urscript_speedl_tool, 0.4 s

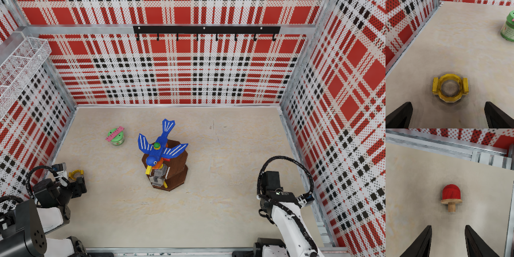R 344 817 282, 56 81 17, 24 4 -97, 42. L -488 831 413, -20 50 84, 97 -1 24, 84. Camera 876, 0 77 64, 100 -1 0

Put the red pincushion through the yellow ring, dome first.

speedl(in_tool([-0.003, 0.002, 0.055, 0.03, 0.05, -0.05]), a=5) # right
rq_move(140) # right
speedl(in_tool([-0.005, 0.001, 0.058, 0.01, 0.07, 0.00]), a=5) # left
rq_move(19) # left
